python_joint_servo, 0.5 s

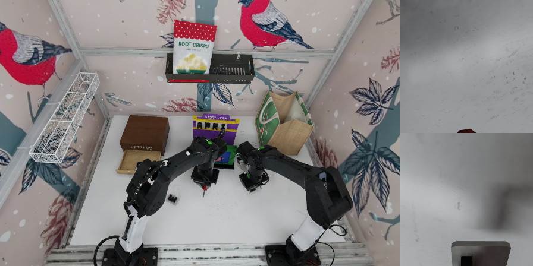R joints 28 98 66 -61 2 6, 257 -178 65, -4 -4 -100, 36 -93 3, 6. L joints -46 117 98 -74 8 -27, 251 21 96, -16 -4 -99, -29 -95 9, 17. Camera -128 72 919, 63 -3 -78, -2 -100 2
right.servo_j([0.484, 1.710, 1.157, -1.059, 0.035, 0.111])
right.gripper.move(0.006)
left.servo_j([-0.804, 2.047, 1.709, -1.296, 0.135, -0.479])
left.gripper.move(0.017)

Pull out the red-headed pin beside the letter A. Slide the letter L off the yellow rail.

right.servo_j([0.473, 1.814, 1.077, -0.971, 0.006, 0.089])
right.gripper.move(0.000)
left.servo_j([-0.835, 2.195, 1.682, -1.326, 0.166, -0.576])
left.gripper.move(0.000)
